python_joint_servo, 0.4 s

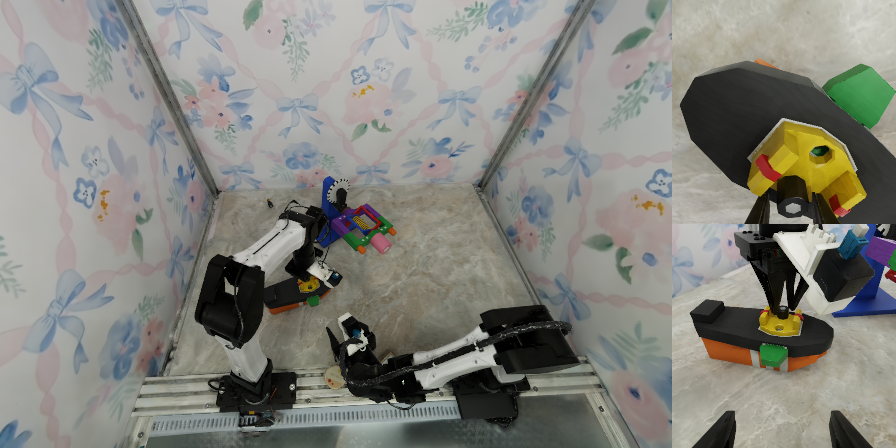R joints 95 102 43 27 63 27, 118 88 128, 85 46 -26, 48 -88 0, 55. L joints -25 99 75 -67 -1 98, 282 178 104, 0 1 -100, -84 55 1, 25. Camera -123 113 859, 62 -3 -78, -5 -100 1
right.servo_j([1.650, 1.775, 0.752, 0.476, 1.091, 0.479])
right.gripper.move(0.055)
left.servo_j([-0.431, 1.729, 1.313, -1.166, -0.017, 1.708])
left.gripper.move(0.025)

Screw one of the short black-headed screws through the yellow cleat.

right.gripper.move(0.056)
left.servo_j([-0.424, 1.715, 1.329, -1.190, -0.004, 0.659])
left.gripper.move(0.024)
